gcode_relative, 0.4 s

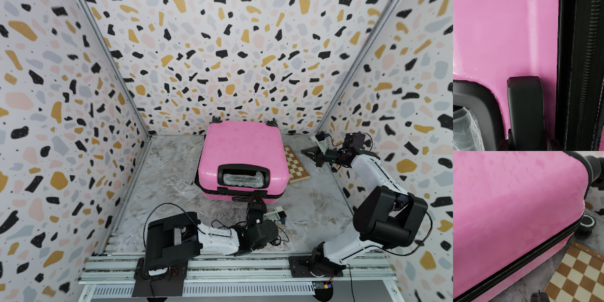R 422 -317 224, 58 69 -44, 76 -65 -1, 0. L 233 -74 163, 98 -15 -13, -12 4 -99, 27. Camera -58 62 802, 64 -2 -77, -1 -100 1

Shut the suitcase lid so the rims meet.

T2 G91 G1 X-0.1 Y-1.9 Z-9.8 A2.1 B-0.2 C-0.2 S0.0
